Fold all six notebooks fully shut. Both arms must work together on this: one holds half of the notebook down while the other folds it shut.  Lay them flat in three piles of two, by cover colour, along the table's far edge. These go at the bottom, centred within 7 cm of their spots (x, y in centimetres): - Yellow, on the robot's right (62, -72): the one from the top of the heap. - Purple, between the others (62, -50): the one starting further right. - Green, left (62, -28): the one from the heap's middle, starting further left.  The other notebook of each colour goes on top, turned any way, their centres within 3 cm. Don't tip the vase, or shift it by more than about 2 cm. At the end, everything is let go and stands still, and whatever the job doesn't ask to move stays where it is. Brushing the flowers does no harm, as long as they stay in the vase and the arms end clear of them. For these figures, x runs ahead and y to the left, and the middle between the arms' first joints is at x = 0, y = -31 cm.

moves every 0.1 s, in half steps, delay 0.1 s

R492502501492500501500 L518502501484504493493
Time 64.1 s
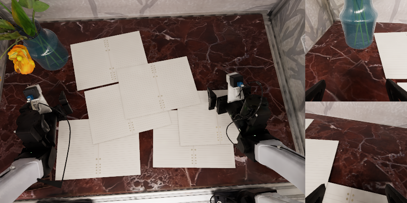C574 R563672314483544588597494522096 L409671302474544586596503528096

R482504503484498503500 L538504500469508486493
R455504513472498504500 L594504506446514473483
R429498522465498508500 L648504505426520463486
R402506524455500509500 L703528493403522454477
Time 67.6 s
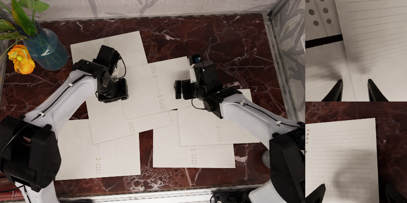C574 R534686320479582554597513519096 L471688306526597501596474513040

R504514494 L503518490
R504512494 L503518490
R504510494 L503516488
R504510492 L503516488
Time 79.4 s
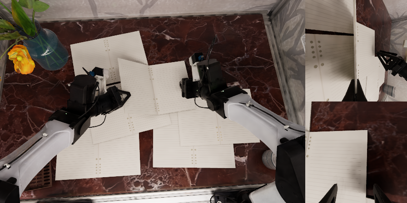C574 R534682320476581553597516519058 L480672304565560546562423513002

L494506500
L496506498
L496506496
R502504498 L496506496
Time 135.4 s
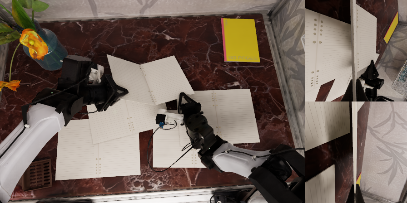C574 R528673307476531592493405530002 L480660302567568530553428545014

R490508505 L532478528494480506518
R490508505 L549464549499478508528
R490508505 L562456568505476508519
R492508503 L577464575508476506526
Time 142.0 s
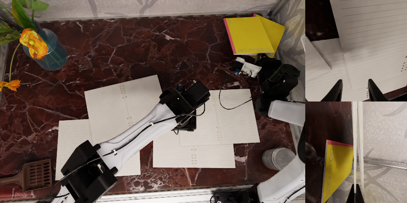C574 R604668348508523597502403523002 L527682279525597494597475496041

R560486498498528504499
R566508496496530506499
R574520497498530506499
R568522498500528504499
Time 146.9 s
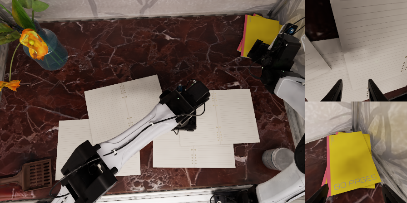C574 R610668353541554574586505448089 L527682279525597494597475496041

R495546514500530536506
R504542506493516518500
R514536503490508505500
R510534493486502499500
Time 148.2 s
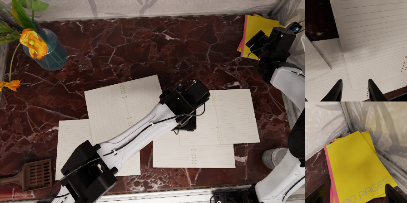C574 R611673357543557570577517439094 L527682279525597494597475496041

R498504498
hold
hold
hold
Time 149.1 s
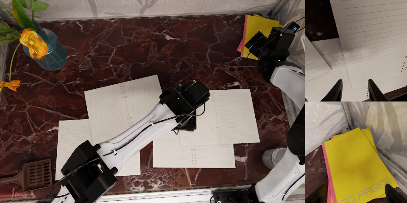C574 R612675360541559569579515440094 L527682279525597494597475496041

R546532559494492506500
R554532570496494504500
R555534574496494504500
R548530567498494504500
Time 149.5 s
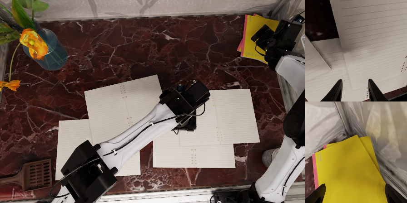C574 R622679372541560569579515440095 L527682279525597494597475496041

R542528561500494504500
R531522546502496504500
R524516540504496502500
R511520523504496502500
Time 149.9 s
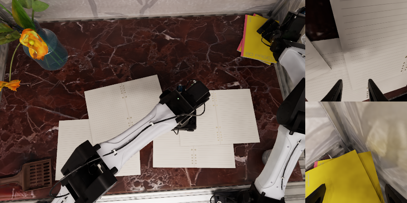C574 R630683381541559570579516441095 L527682279525597494597475496041

R503522514506496500500
R498526508506498502500
R498526508506498502500
R494530506
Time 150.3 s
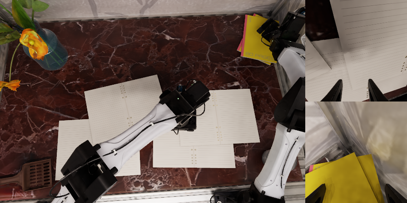C574 R630685382541558571579517441095 L527682279525597494597475496041

R490534503
R486530503502500502500
R482524505
R480512505
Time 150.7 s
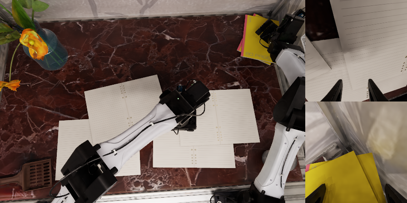C574 R630688382541558571579516441095 L527682279525597494597475496041

R479500509504504502500
R473480510508504501500
R469464510512504501500
R461464508514502501500
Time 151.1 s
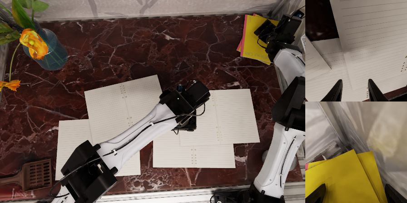C574 R629688382543558570578515439095 L527682279525597494597475496041

R456466503512502503500
R448466501512500505500
R442468498510498507500
R438466498510496507500
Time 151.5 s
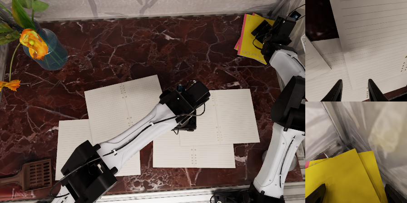C574 R626688381545556570577514438095 L527682279525597494597475496041

R440466498510496507500
R442464498510498507500
R444462498510498507500
R448462499510498507500
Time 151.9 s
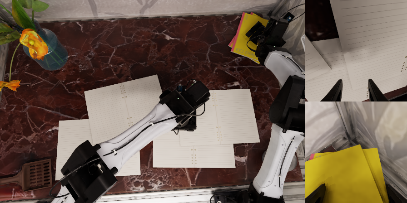C574 R620689380545556570578514439095 L527682279525597494597475496041

R448460499510498507500
R446464499510498507500
R442466498510496507500
R438468498509496509500
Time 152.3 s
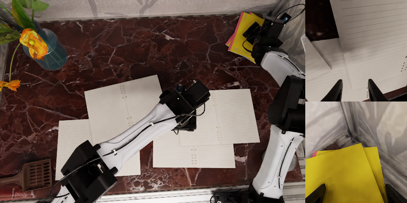C574 R617688379547555569577514437095 L527682279525597494597475496041

R436472498507494508500
R438476498507494508500
R444476498505494508500
R458476499505494508500
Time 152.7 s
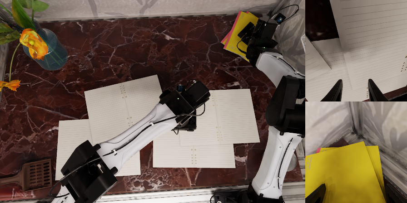C574 R611687378546555570577514438095 L527682279525597494597475496041

R468476500505492510500
R487478491501492510500
R499480484499490510500
R499460480499492510500
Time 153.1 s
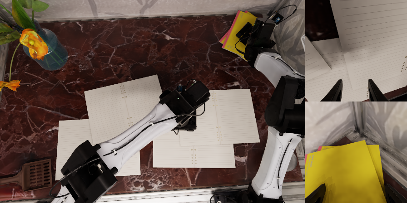C574 R610687378544555570578514439095 L527682279525597494597475496041

R495438478499492510500
R497428454502498506500
R496416436504502502500
R497426450508502501500
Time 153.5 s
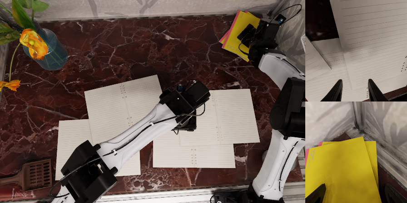C574 R610684371541560568579514440095 L527682279525597494597475496041

R501436480512502501500
R502452498512502501500
R502466498510502501500
R502468498508502501500
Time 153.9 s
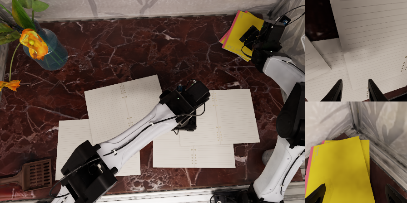C574 R609680368541559569579514440095 L527682279525597494597475496041

R502466498510502501500
R502462502510502501500
R504464504510502501500
R504474506508502501500
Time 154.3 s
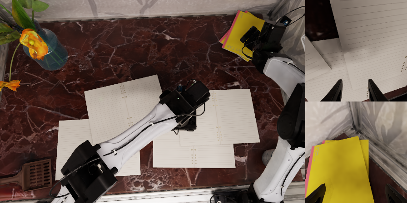C574 R609677368541558570579516441095 L527682279525597494597475496041

R502490502
R502504498
R500508498
R500508498
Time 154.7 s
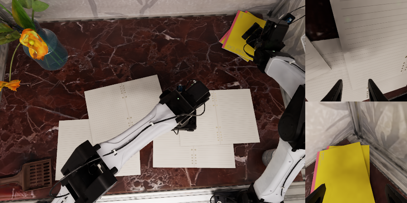C574 R610675369542556572579517441095 L527682279525597494597475496041

R500508498
R500508498
R500508498
R500506498
R500506498
R500506498
R500506498
R491504479492494499500
R482502461486488501500
R471496426480476503500
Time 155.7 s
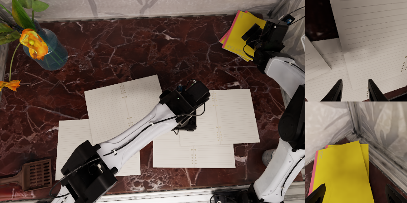C574 R609678366541559570579516440095 L527682279525597494597475496041

R460478405476466502500
R452472375474456504500
R447476356470448506500
R441496328465440508500
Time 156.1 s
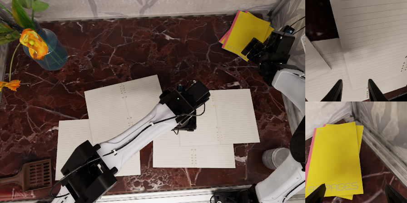C574 R605675346530568567586510451095 L527682279525597494597475496041

R436510310463434510500
R432522299465432510500
R430526299467430512500
R433530315471434512500
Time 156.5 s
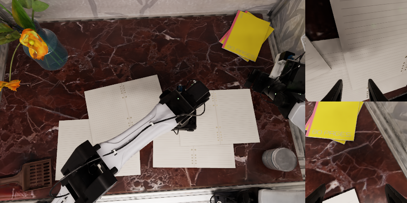C574 R599675314511579560596507472095 L527682279525597494597475496041

R437534328475436514500
R443540356479446515500 L502504500502500500507
R448544376483454513500 L506510498502500500507
R453544413489466511500 L508518497500500500510
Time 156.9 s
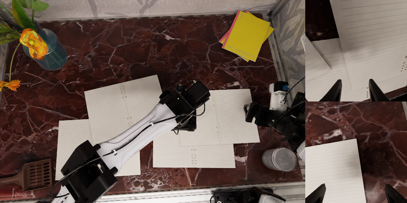C574 R595680290497585553599509492095 L527682279525597494597475496047

R460540437493474510500 L510528497500500500506
R470532468498482508500 L508532497
R479524489499486508500 L504538494
R484514503504488506500 L500542494
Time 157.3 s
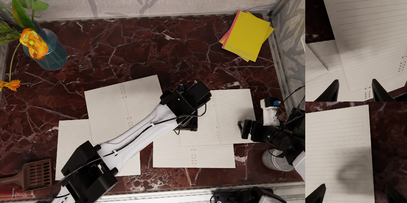C574 R592686281492587549599510498095 L528682280527596496596473495053

R486514505504490506500 L499544492
R484518501502490506500 L498542494
R482518499499492508500 L499544492
R484516499499492508500 L497542492498498506500
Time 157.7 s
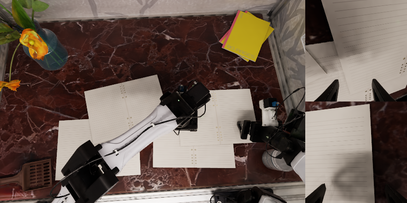C574 R592687282492586550600510499095 L528684279527596496596473495053

R484514499499492508500 L497542492496498506500
R484510499499492508500 L497540492496498506500
R482510499498492508500 L496536494496498506500
R482508497498492508500 L494538494496498506500
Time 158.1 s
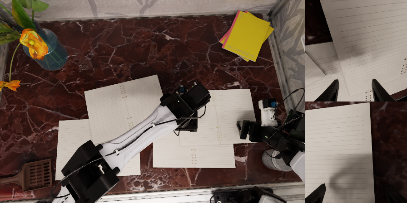C574 R593688282492586551600510499095 L529684279527596496596473495053

R482508497498492508500 L494538494496498506500
R482508497498492508500 L494536494496498506500
R482508497498492508500 L494534494496498506500
R482508495498492508500 L496528494
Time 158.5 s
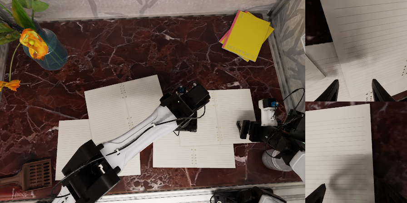C574 R592688283491585551600510500095 L528687279526596496596473496053

R484508493496494508500 L498518496
R485508491494496508500 L500506498
R487508489494496506500
R489508489494498506500
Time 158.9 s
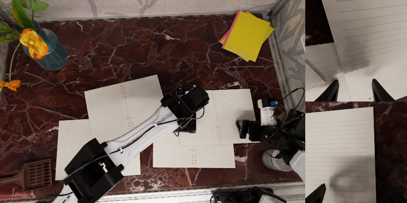C574 R592688283490585552599511502095 L528689278525597495597475496053

R493508488494500506500
R493508488494500506500
R493508488494500506500
R493508488494500504500
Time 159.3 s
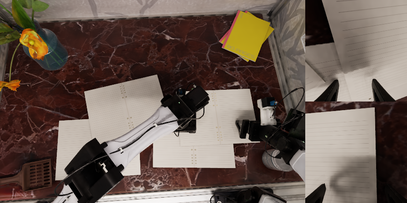C574 R591688283489585552599511503095 L528689278525597495597475496053

R493508488494500504500
R493508488494500504500
R495508488494500504500
R495508490494500504500
R495508490494500504500
R495508490
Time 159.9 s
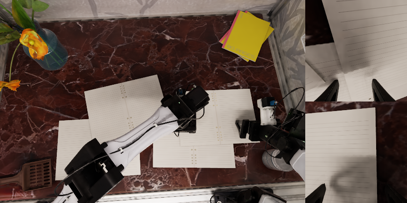C574 R591688283488585552599512503095 L528689278525597495597475496053

R495508490
R495508490
R495508490
R495508490
R495508490
R495508490
R494506494496500506473 L500502500500502500495
R494504498496500508473 L500502500500502500495
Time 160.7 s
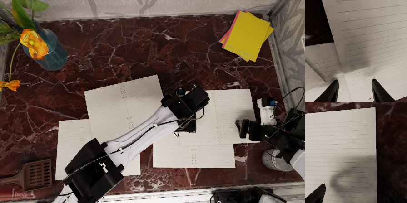C574 R591688283488585551599512504083 L528689278525597495597475496051

R494504498495502510461 L500502500500502500491
R494504498497502512474 L500502502500500500494
R494504496497502512465 L498502502500500500494
R484504497499498516478
